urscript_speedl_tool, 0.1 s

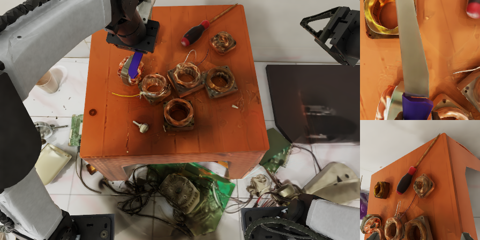R 284 414 362, -46 53 71, 75 66 -1, 68. L -83 500 388, 8 94 34, 97 0 -24, 23. Camera 615, 2 93 37, 100 -2 0

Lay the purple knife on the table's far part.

speedl(in_tool([0.000, 0.000, 0.000, 0.00, 0.00, 0.00]), a=5) # right
rq_move(68) # right
speedl(in_tool([0.039, -0.101, 0.029, -0.05, -0.04, 0.14]), a=5) # left
rq_move(221) # left
